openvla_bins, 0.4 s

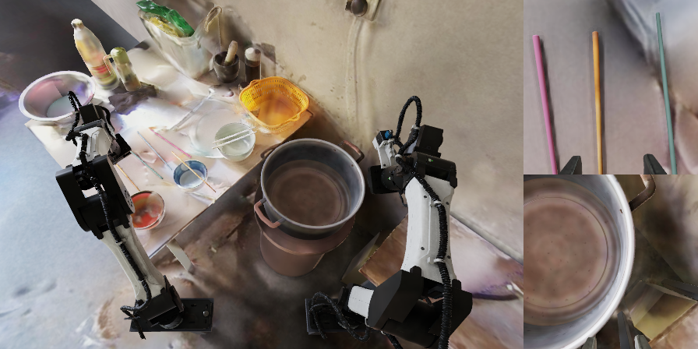R 298 14 778, -8 6 100, 99 -10 8, 24. L -474 -54 968, -25 20 95, 73 -60 32, 39. Camera 877, 2 -52 -86

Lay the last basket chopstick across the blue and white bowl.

134 131 126 129 129 123 69 129 128 128 128 128 128 106
